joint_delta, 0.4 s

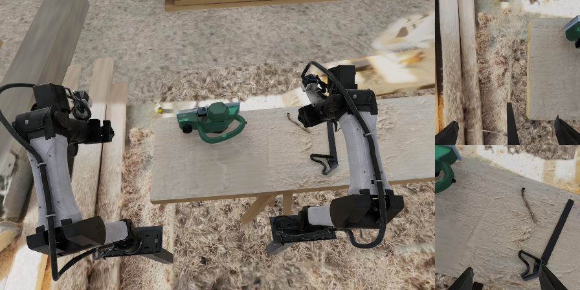R joints -6 78 89 -71 -6 -23, 313 -326 280, 51 6 -86, 29 -95 11, 60. L joints 12 77 98 -84 7 10, 274 353 309, 46 -1 -89, 1 -100 2, 92. Camera -152 -4 932, 50 -2 -87, -7 -100 -2

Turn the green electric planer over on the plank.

R567512427612508342499
